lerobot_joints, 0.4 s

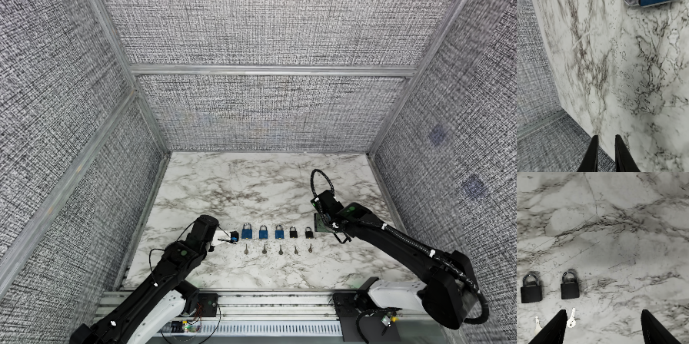R joints 35 74 53 -52 21 34, 256 -204 123, 43 -14 -89, -7 -99 12, 66. L joints -28 43 26 -30 -21 72, 238 248 120, 72 2 -69, -69 3 -72, 15. Camera -119 68 887, 64 -1 -77, 0 -100 1
{"right_j1.pos": 34.6, "right_j2.pos": 74.0, "right_j3.pos": 53.1, "right_j4.pos": -51.6, "right_j5.pos": 20.6, "right_j6.pos": 34.1, "right_grip.pos": 71, "left_j1.pos": -28.0, "left_j2.pos": 43.1, "left_j3.pos": 26.4, "left_j4.pos": -30.5, "left_j5.pos": -21.5, "left_j6.pos": 71.6, "left_grip.pos": 16}

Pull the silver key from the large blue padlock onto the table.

{"right_j1.pos": 21.6, "right_j2.pos": 65.6, "right_j3.pos": 49.4, "right_j4.pos": -52.5, "right_j5.pos": 12.8, "right_j6.pos": 18.8, "right_grip.pos": 72, "left_j1.pos": -27.9, "left_j2.pos": 43.5, "left_j3.pos": 27.4, "left_j4.pos": -28.0, "left_j5.pos": -21.1, "left_j6.pos": 71.9, "left_grip.pos": 17}
